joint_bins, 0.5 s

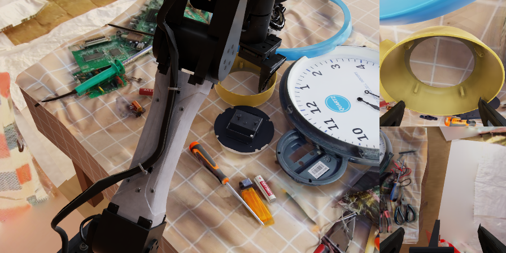R joints -14 76 98 -84 -6 -11, 272 -279 314, 49 -1 -87, -1 -100 0, 92. L joints 13 140 126 -86 -1 10, 421 333 53, -17 -1 -99, 5 -100 0, 90. Camera -135 -2 687, 49 40 -78, 64 -77 0

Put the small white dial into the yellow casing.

128 128 128 128 128 128 255 116 64 39 175 129 102 255
